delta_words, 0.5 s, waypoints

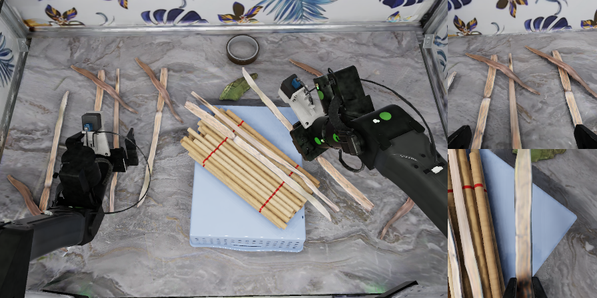R 147 671 335, -30 87 40, 81 0 59, 14. L -263 746 374, 0 36 93, 100 4 -2, 94. Camera 838, -1 91 41, 100 1 0

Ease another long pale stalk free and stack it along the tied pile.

R left 67 up 12 near 38 tipaway 1 ccw 12 tipleft 1 close 14 L right 0
